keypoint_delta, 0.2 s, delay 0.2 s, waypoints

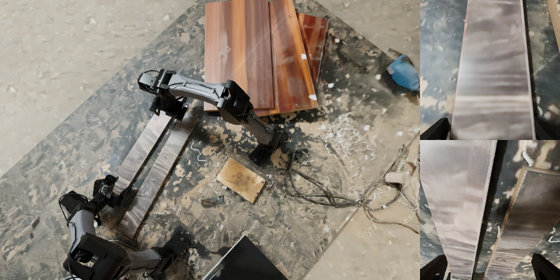R -173 973 297, -12 96 -26, 94 3 -33, 91. L -397 1043 13, 30 73 61, 88 3 -48, 86. Camera 1062, 0 98 20, 100 0 0

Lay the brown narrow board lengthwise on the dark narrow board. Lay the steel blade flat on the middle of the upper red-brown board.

R533475407486483454495523583 L496459505497504504486492507
